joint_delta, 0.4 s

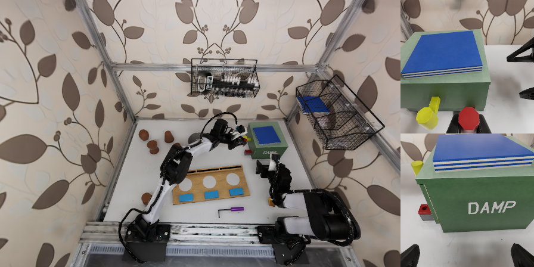R joints 2 79 8 51 3 1, 333 -299 91, 94 -2 -33, -2 -100 -1, 93. L joints -38 139 111 2 46 22, 431 -178 149, 6 -95 -32, -100 -5 -5, 16. Camera -124 55 898, 63 1 -77, 1 -100 -1

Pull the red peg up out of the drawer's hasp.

L550395447280491634495
